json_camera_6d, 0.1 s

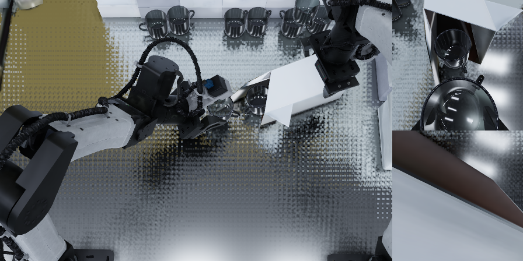R 265 -117 870, -5 37 93, 33 88 -34, 86. L 44 -42 858, 80 -1 60, 27 90 -34, 51. Camera 852, -4 -34 -94
{"right": {"position": [0.265, -0.117, 0.870], "rotation": [0.942, -0.292, 0.165, 0.332, 0.881, -0.338], "gripper": 0.086}, "left": {"position": [0.044, -0.042, 0.858], "rotation": [0.535, -0.431, -0.726, 0.268, 0.902, -0.339], "gripper": 0.051}}

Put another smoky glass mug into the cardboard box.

{"right": {"position": [0.265, -0.117, 0.870], "rotation": [0.942, -0.293, 0.165, 0.333, 0.881, -0.338], "gripper": 0.081}, "left": {"position": [0.046, -0.041, 0.860], "rotation": [0.538, -0.435, -0.722, 0.267, 0.900, -0.344], "gripper": 0.045}}
